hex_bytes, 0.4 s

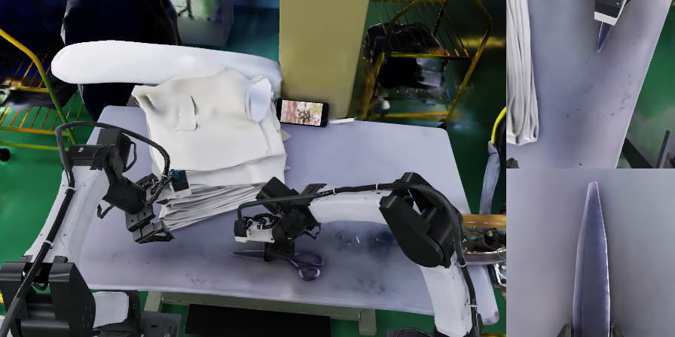R 27 933 518, -37 93 2, 6 0 100, 23. L -195 757 505, 49 86 12, 25 -1 -97, 91. Camera 948, -1 76 65, 100 1 0

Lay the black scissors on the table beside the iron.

7DE86565C7368AC88CFFF800800800800800800000
